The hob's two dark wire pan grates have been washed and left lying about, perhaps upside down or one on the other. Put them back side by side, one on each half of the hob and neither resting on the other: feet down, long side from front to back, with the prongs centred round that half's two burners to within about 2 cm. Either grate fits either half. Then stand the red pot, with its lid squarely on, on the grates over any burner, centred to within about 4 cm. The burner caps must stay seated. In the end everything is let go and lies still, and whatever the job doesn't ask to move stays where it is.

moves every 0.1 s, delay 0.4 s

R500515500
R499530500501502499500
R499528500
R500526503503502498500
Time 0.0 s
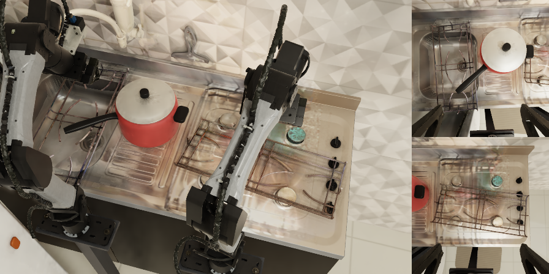C556 R540689396513587548597500474093 L423690428513587547596501472093

R502524508506503497500
R501536507505503497500
R501527507505503498500
R502524509506503497500
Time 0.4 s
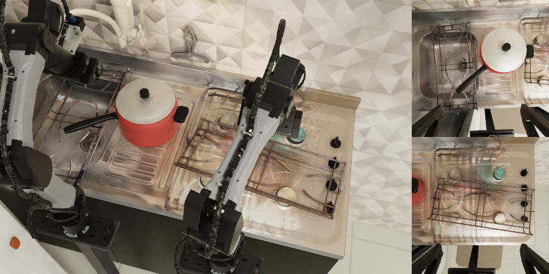C556 R540698395512589545596500474093 L423690428513587547596501472093

R503525510507503497500
R501535508506503497500
R501526507505503497500
R502524509506503497500
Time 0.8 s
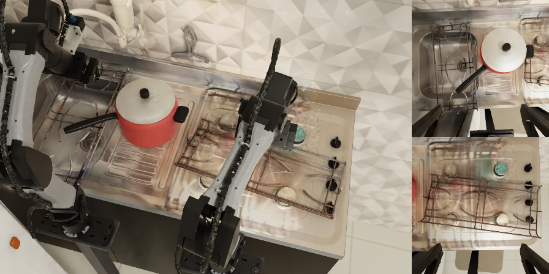C556 R539710394514588545596499472093 L423690428513587547596501472093

R502525510507504497500
R501534508506504497500
R501526507505503498500
R503524509506504497500
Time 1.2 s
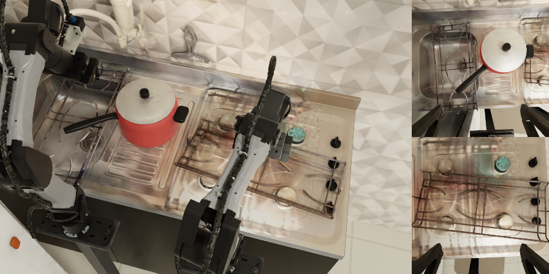C556 R539722394516588546595498470093 L423690428513587547596501472093

R504526510507504497500
R502535508506504497500
R502526507505503497500
R502524510506503497500
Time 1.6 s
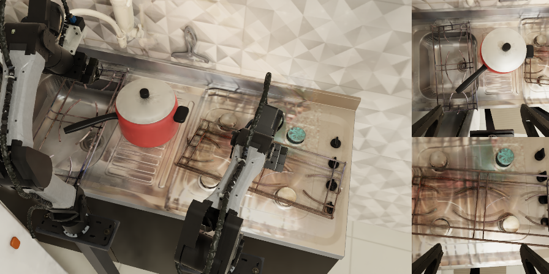C556 R538734394517587546595498468093 L423690428513587547596501472093

R503524512507504497500
R502530509505504497500
R502528508504504498500
R503514510505503498500
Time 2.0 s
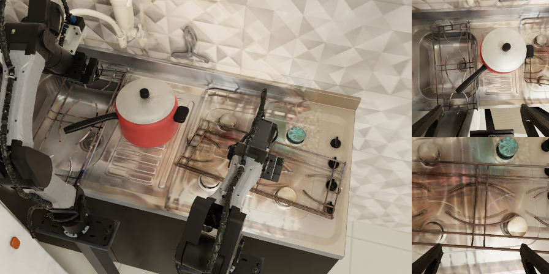C556 R538745394520586547594497466093 L423690428513587547596501472093

R504509510506503498500
R503508509506502498500
R501512506504502498500
R500512504503502499500
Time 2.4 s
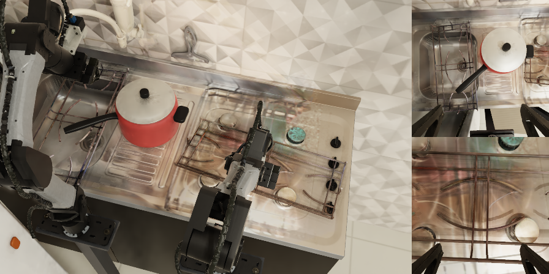C556 R538756395522586547593496464093 L423690428513587547596501472093

R501508505503502499500
R501507505503502499500
R501507504502501499500
R500509502
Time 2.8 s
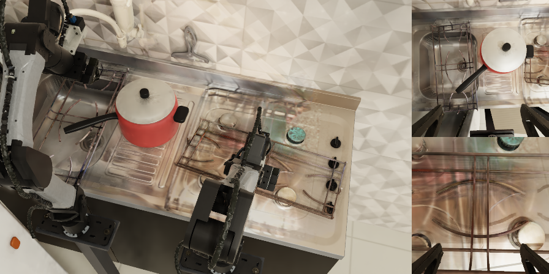C556 R538759396523584549593496463093 L423690428513587547596501472093

R500507502
R500504502
R500501502
hold
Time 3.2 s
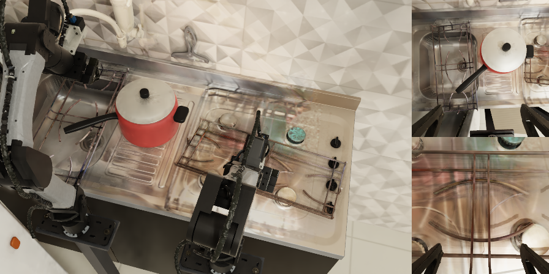C556 R538762397524583550592496462093 L423690428513587547596501472093

hold
hold
hold
hold
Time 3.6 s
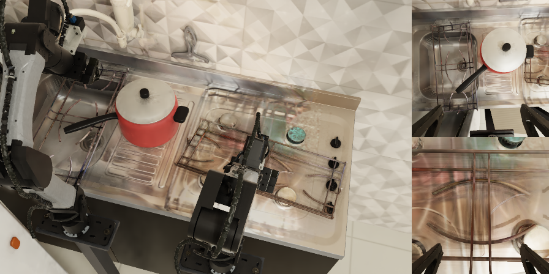C556 R539763397524583550592496462093 L423690428513587547596501472093

hold
hold
R502507504500501500492
R504513508500501500492
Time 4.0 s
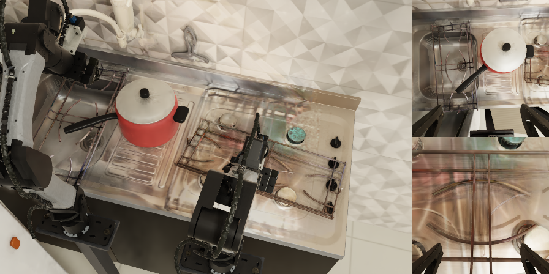C556 R538763397525583551592496461093 L423690428513587547596501472093

R505517511500500500488
R507515514502500499492
R508513517504500499487
R510512519504500499491
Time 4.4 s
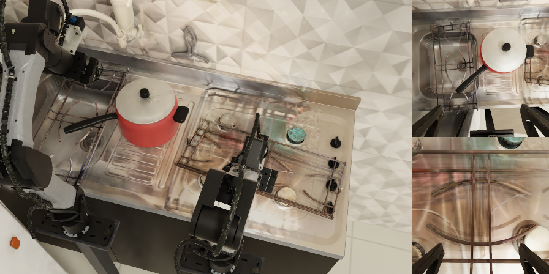C556 R539765397525583550592496461088 L423690428513587547596501472093

R510512519504500499488
R510512518503499499492
R507508512502499500495
R505504507
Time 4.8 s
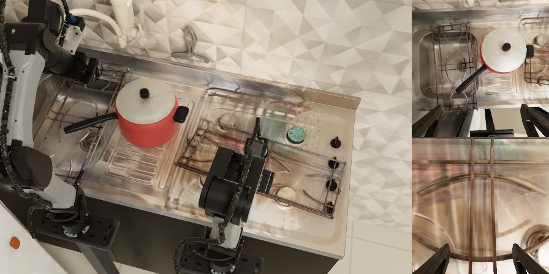C556 R539772400524584548592496461073 L423690428513587547596501472093

R502501502
hold
R501500501499499500460
R502500501499499500460
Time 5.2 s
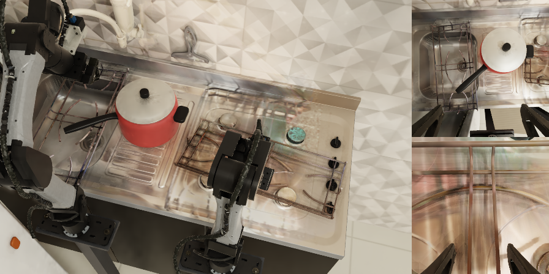C556 R542776405526582551591496460063 L423690428513587547596501472093

R502500501499499500460
R501500501500499501469
R500500501500499501469
R499500500500499501469
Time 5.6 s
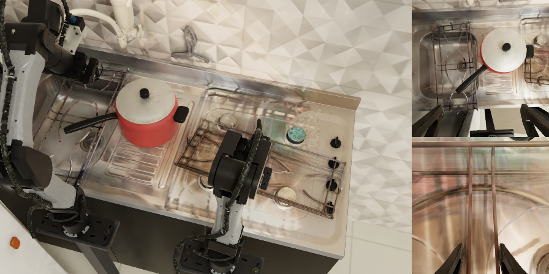C556 R542776405526582551591496460038 L423690428513587547596501472093

R500489500
R501479500
R509470500
R519463502
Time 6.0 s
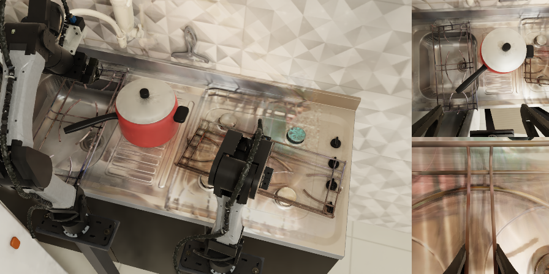C556 R542776405526582551592496460032 L423690428513587547596501472093

R520466509505502498490
R515469517508501496490
R509473522510499495490
R508474523511499494490
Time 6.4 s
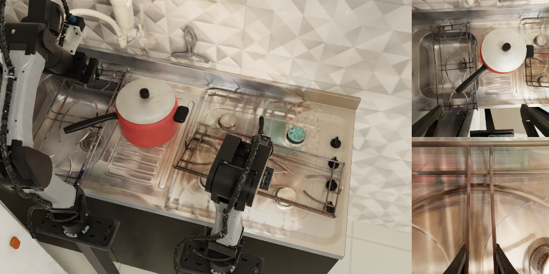C556 R542774401522586545593496462032 L423690428513587547596501472093

R509473526513499494490
R509472527514500494490
R509474526513500494490
R508478523511500495490
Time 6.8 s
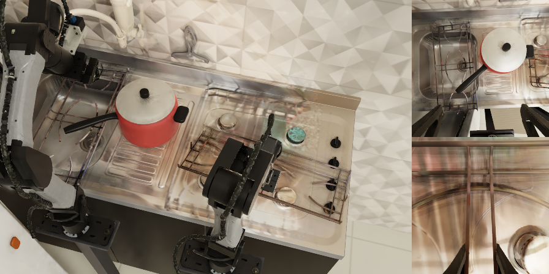C556 R545773398521589540592496460032 L423690428513587547596501472093

R507485517509500496490
R505492510506501497490
R503497504503501499490
hold
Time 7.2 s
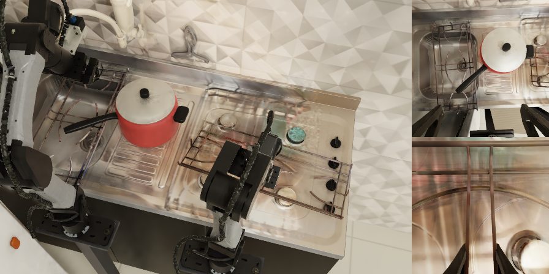C556 R545769401523587545592496461032 L423690428513587547596501472093

hold
R500501498
R500501498
R506491499500504503490 L506502502500504499500
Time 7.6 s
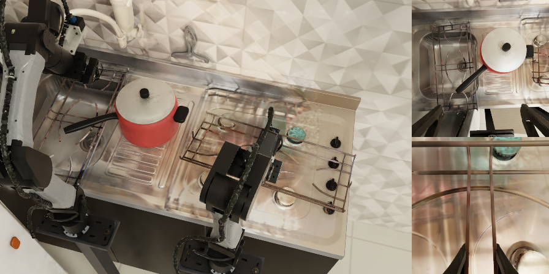C556 R547766405525583550592496461032 L423690428513587547596501472093

R512481499500508507490 L511503504500507497500
R513467501501512511490 L518505507500512496500
R513457503501515514490 L524508510500515494500
R507463500500513514490 L524508509500515494500
R497467497498512517490 L525507509500516494500
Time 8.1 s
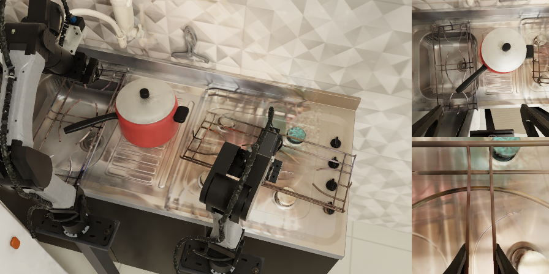C556 R547765405525583550591497459032 L424690428514587547596501471093

R489472493496512520490 L526506509501517493500
R486477491495511520490 L525506509501516494500
R484471494496512520490 L526507508501517493500
R482466496497512520490 L528507508501518493500
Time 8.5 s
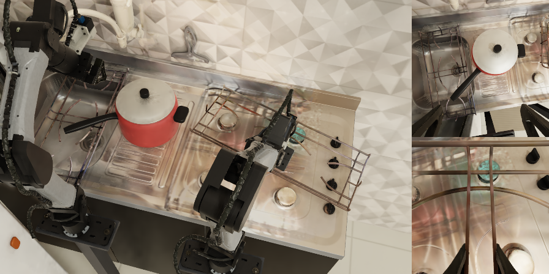C556 R553750409525581553585507448032 L429692430522587545592497461093

R482469497498511518490 L525506507501516493500
R478468498498511520490 L528507507501517492500
R473468498498511522490 L529508507501519492500
R474475496497508520490 L526507505500516493500
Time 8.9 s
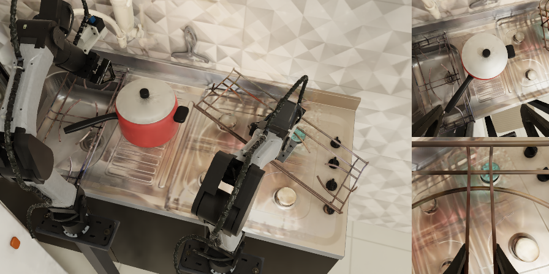C556 R551741410518585550576520438032 L435693432532585541585493448093

R472474498497509521490 L528508505500518492500
R469474498497510524490 L530509505501519491500
R474482496496507520490 L524506503501516492500
R472481499496508522490 L527508503501517492500
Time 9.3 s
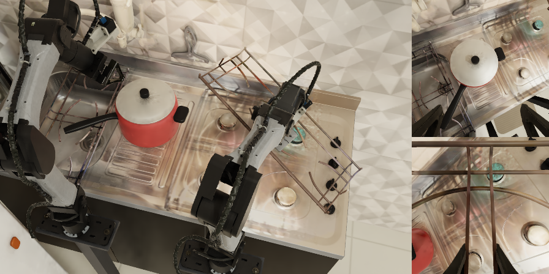C556 R548729412512585551564533431032 L441696435543583536576489436093

R469483500496508524490 L529508503501519491500
R464481502495510528490 L535511502501521490500
R461479504496510530490 L536514502501523489500
R461482504495510531490 L536514501501523488500
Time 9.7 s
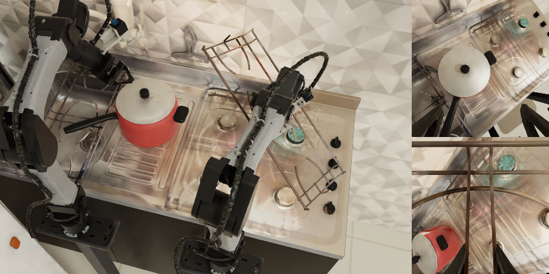C556 R543719414503584554551545426032 L448699437552580529565485426093

R461486503494510531490 L536513500502523488500
R462491501493509532490 L536514498502523487500
R463493500492508532490 L537514496502523487500
R465496499491508533490 L536514495501523487500
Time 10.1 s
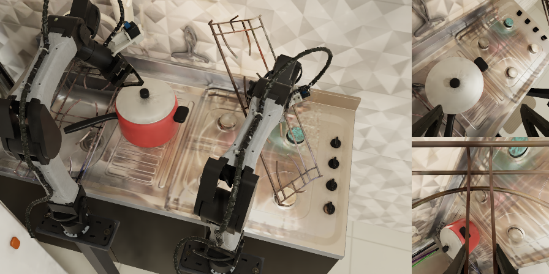C556 R535711417492583556533555423032 L456702438562576519549481415093

R467497499491507533490 L536515494501523487500
R469501498490506533490 L536515493501523486500
R470503497490505533490 L535513492502523485500
R471508496489505533490 L535511490503522485500
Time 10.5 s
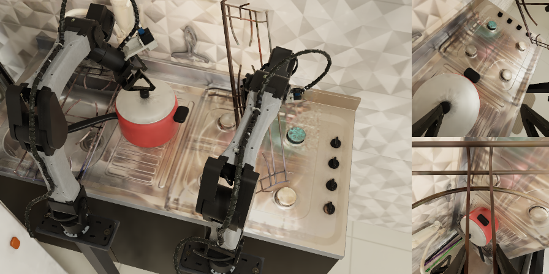C556 R527707419478579557509560421032 L465708439571570507529479407093

R473512495489505534490 L535511490503522484500
R477519495488504535490 L536510489504522484500
R479523495487504535490 L536511488503522484500
R483524495488504535490 L535512487503521483500
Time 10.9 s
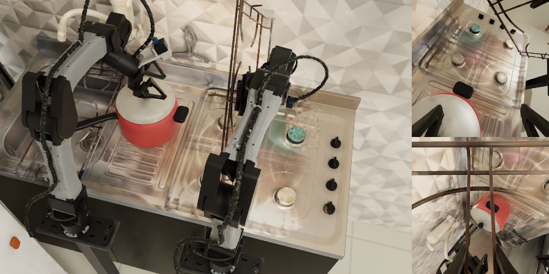C556 R521705420464574557487556419032 L475715438577564491507478403093

R485524495488504535490 L535512485503520483500
R485525494489503536490 L534513483503520482500
R486524495490502536490 L533512484503519483500
R486516494492500530490 L524506488502514486500
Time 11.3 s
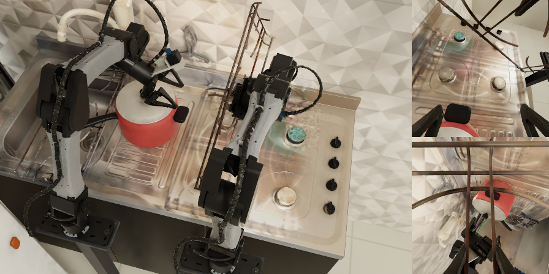C556 R517710420451568555467544416032 L485722435579556476484481403093

R486513493493500528490 L520504489501512487500
R486508492494499527490 L517502488500510488500
R486509491494499527490 L518503489498509489500
R487510490492499526490 L516504487497509490500
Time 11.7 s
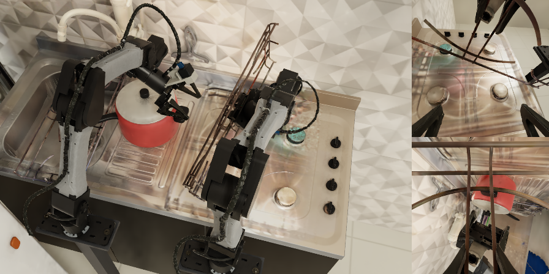C556 R516719421441560554453528417032 L495730431579548462463488408093

R486507489493499523490 L512501490496506492500
R486504488493498522490 L509499491496505493500
R486503488494498522490 L508497491495504494500
R486504488494498523490 L509499491495504494500
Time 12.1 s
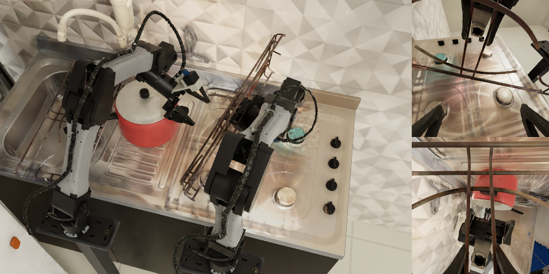C556 R516723422435553555447521418032 L500733429579543456453496412093

R486506487493498523490 L509501490494504495500
R486506487492498523490 L508501490494504495500
R486504487492498522490 L507500491494504496500
R486501487493498521490 L505498493494502496500
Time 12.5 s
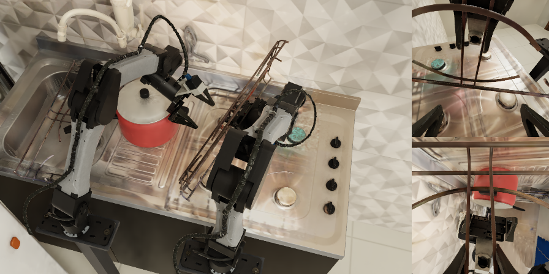C556 R516725422433550555445517418032 L502735428578541453449500414093

R485499487494498519490 L504496493494501497500
R485498487494497519490 L502495494493501498500
R485498486494497518490 L502495494493501498500
R485497486494497518490 L502495494493500498500
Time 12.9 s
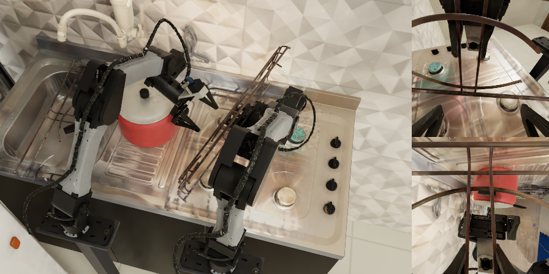C556 R517728422431547555443512419032 L504736426577539450445502416093

R486497486494497517490 L502496494493500498500
R487496488495497515490 L502497494494500499500
R489494490496498512490 L501499495495500500500
R491493492498498509490 L500500497497500500500
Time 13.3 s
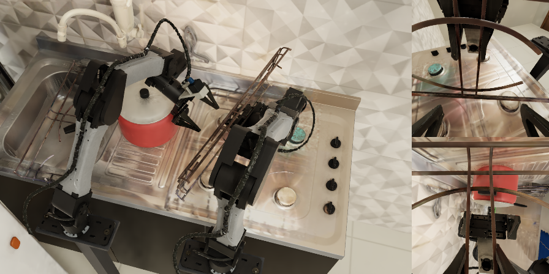C556 R516728422430545555442510419032 L505736426577538450445503417093

R493494494499498506490
R496495497500499504490
R498497499
hold
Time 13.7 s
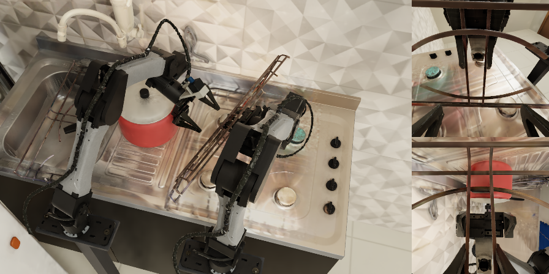C556 R514729420426541553443501418032 L505735425578535448444500417093

hold
hold
hold
L505503497500500500492
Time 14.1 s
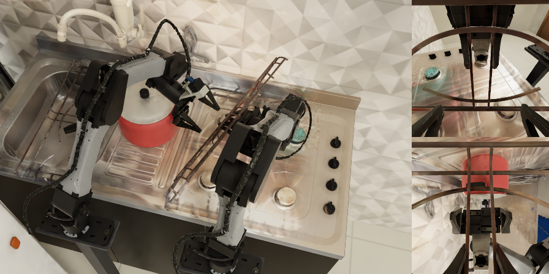C556 R513727419423537552444498417032 L505735425578534447444499417093

L510504494500500500492
L514505491500500500488
L517503489501500500492
L517500491502499499487
L515495494503499498491
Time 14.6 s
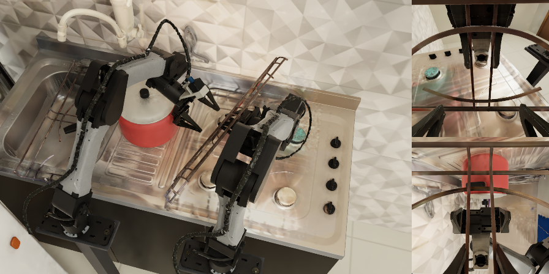C556 R513727419423537552444498417032 L506735424578534447444499417088

L513489497504499497495
L510485500505499497500
L509486498504499497492
L508487497504499497492
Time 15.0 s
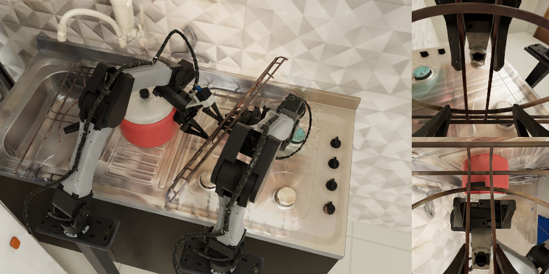C556 R513727419423537552444498417032 L510741420576534445444494418072

L509487497504499497500
L510488496504499498500
L508488497504500498500
L506488499504499498500
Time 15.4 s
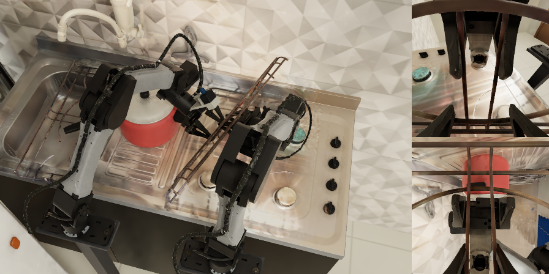C556 R513728419423538552443498418032 L512741419577534446444495417064

L503488501504499498500
L502488501505499498500
L502488501505500498500
L502488501505500498460
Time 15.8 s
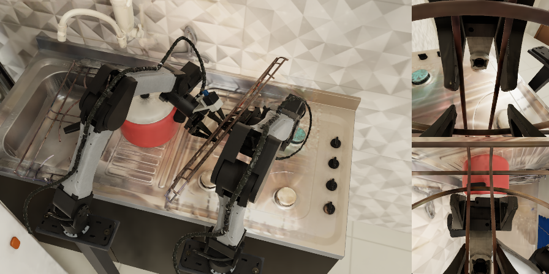C556 R513728419423538552443498418032 L514742417577534446444495417062

L502489501504500499460
L501492501504500499460
L501494500502500500468
R501502501 L501495499501500500468
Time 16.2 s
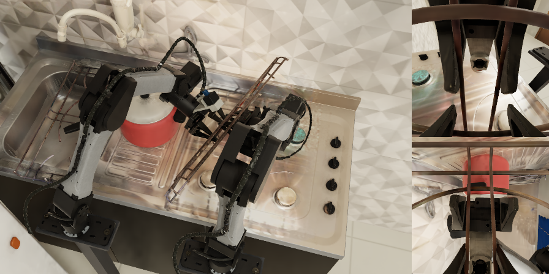C556 R513728419423538552443499418032 L515741417577533446444495417053

R502503501 L501496499500500500468
R502504500 L501497499
R502504500 L501497499
R501504500 L501497499
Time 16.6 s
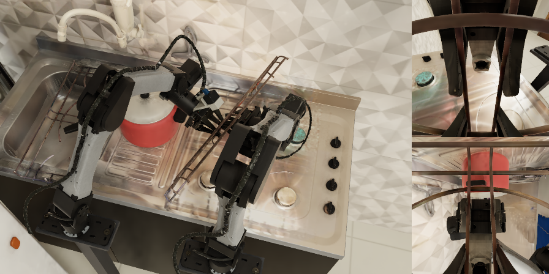C556 R513727419423536552444499417032 L515739418578535448445498417033

R501504500 L501497499
R501503500 L501498499
R501503500 L501498499
R501503500 L501498499
R501503500 L501498499
R501503500 L501498499
R501503500 L501498499
R501503500 L500498499
R501503500 L500498499
R501503500 L500498499
R501503500 L500498499
R501503500 L500498499
R501503500 L500498499
R501503500 L500498499
R501503500 L500498499
R501503500
R501503500
R501503500
R501502500
R500502500
R500502501
R500502500
R501502500499500499531
R501502501499500499531
R500502500500500500527 L500498500
L500498502501500497490
R498498499 L499499504502500496490
